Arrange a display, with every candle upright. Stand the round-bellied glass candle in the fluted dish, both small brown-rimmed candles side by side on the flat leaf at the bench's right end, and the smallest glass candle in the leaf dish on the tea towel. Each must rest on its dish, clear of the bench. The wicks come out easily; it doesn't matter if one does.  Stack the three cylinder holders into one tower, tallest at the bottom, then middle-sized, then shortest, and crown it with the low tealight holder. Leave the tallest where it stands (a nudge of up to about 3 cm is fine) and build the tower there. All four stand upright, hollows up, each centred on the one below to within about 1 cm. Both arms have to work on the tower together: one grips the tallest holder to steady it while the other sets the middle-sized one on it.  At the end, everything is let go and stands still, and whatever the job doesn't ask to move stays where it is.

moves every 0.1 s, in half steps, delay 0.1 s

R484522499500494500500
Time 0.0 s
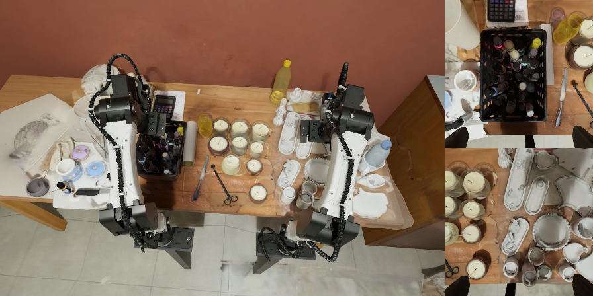C559 R574666359504589546600499492094 L440666367503589546600500493094

R468542501500490500500
R442572501500476500500
R428576502506468497500
R418584505510456497500
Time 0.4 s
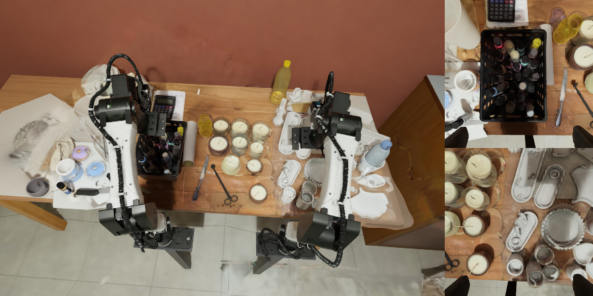C559 R566680357498592539600501502094 L440666367503589546600500493094

R413588512512448497500
R409594518514440499500
R406596522514436501500
R408594528516438503500
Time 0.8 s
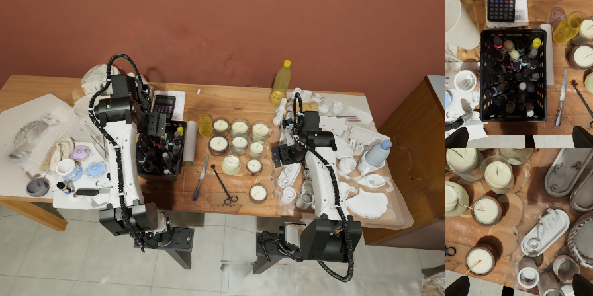C559 R552700355488593534595501530094 L440666367503589546600500493094

R408592532516442505500
R423584541516454505500
R436580546514464505500
R454562548514476505500
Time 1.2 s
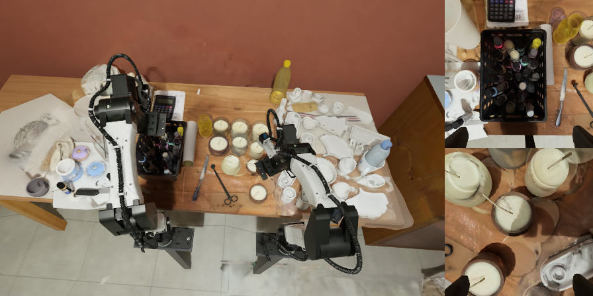C559 R541717357480593530585501553094 L440666367503589546600500493094

R466546545515486507500
R477520536513492507500
R482504524510494505500
R485496515507494505500
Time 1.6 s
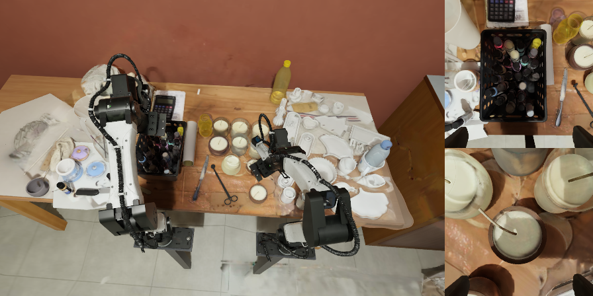C559 R538723361478592533583499556094 L440666367503589546600500493094

R487498507505494506500
R488498503502496504500
R488500501500496504500
R490500501500496504500
